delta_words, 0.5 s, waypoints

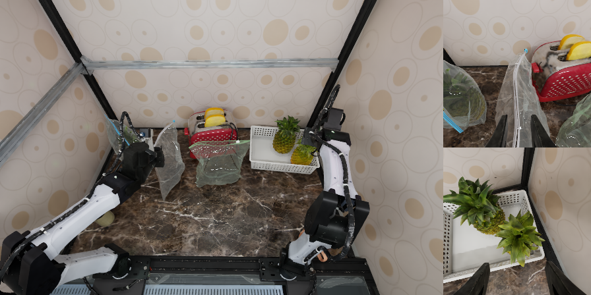R 379 611 551, 23 73 64, 95 -2 -32, 63. L -263 606 499, 3 39 92, 100 1 -3, 26. Camera 878, -1 77 64, 100 1 0

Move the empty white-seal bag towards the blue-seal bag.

R tipaway 0 open 1 L left 4 up 7 away 62 tipaway 3 ccw 10 tipright 1 close 14
